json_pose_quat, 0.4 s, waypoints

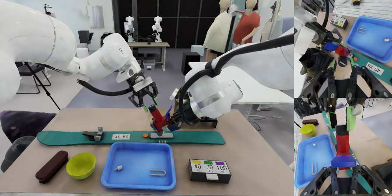R 516 -84 117, 25 68 -69, 94 -35 0, 45. L 539 -12 203, -18 -49 -85, -50 79 -35, 50. Camera -99 1 590, 88 1 -47, 1 -100 0
{"right": {"position": [0.516, -0.084, 0.117], "rotation": [0.224, -0.754, -0.526, -0.324], "gripper": 0.045}, "left": {"position": [0.539, -0.012, 0.203], "rotation": [0.150, 0.231, -0.934, 0.226], "gripper": 0.050}}

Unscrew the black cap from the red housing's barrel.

{"right": {"gripper": 0.005}, "left": {"position": [0.538, -0.014, 0.204], "rotation": [0.151, 0.230, -0.934, 0.229], "gripper": 0.007}}
